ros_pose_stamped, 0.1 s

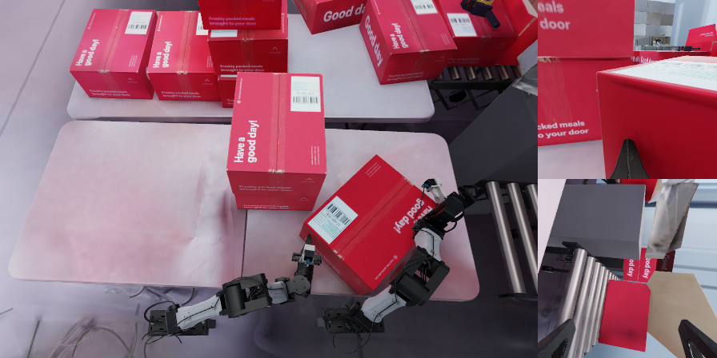R 395 -700 218, 56 -81 -17, 11 -13 99, 94. L 275 -156 119, 98 -17 9, -18 -98 1, 0. Camera -17 0 1248, 42 -1 -91, -1 -100 1
right_pose: {position: {x: 0.3952, y: -0.7002, z: 0.2177}, orientation: {x: 0.729, y: 0.233, z: 0.185, w: 0.617}}
right_gripper: {position: 0.0945}
left_pose: {position: {x: 0.2745, y: -0.1558, z: 0.1193}, orientation: {x: 0.672, y: -0.055, z: 0.735, w: 0.069}}
left_gripper: {position: 0.0000}

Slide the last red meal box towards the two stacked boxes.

right_pose: {position: {x: 0.3618, y: -0.6980, z: 0.1969}, orientation: {x: 0.761, y: 0.228, z: 0.128, w: 0.593}}
right_gripper: {position: 0.0944}
left_pose: {position: {x: 0.2952, y: -0.1559, z: 0.1104}, orientation: {x: 0.671, y: -0.085, z: 0.733, w: 0.070}}
